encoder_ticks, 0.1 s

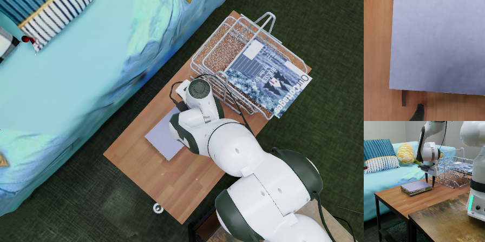R joints -7 48 -8 -106 15 156 -72, 584 -169 29, 0 -1 -100, 100 2 0, 75. Camera 456 31 1168, 12 -10 -99, -70 -71 -1
1972,2597,1958,839,2221,3822,1224,75

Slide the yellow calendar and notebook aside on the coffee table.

1961,2617,1967,860,2224,3820,1223,76
